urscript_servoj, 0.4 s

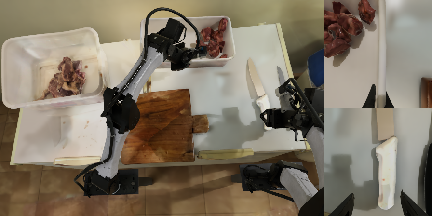R joints -18 62 32 -41 -21 -15, 224 -320 77, 41 24 -88, 7 -97 -24, 65. L joints -31 145 139 -61 18 59, 471 -27 98, 17 -44 -88, -98 1 -19, 5. Camera 3 -15 901, 32 12 -94, -3 -99 -14
servoj([-0.3225, 1.0896, 0.5641, -0.7118, -0.3632, -0.2677]) # right
rq_move(74) # right
servoj([-0.5370, 2.5326, 2.4180, -1.0712, 0.3079, 1.0269]) # left
rq_move(240) # left

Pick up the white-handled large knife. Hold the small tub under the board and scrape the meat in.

servoj([-0.3191, 1.0813, 0.5684, -0.7101, -0.3611, -0.2723]) # right
rq_move(72) # right
servoj([-0.5359, 2.5307, 2.3363, -0.9118, 0.4488, 0.9960]) # left
rq_move(255) # left
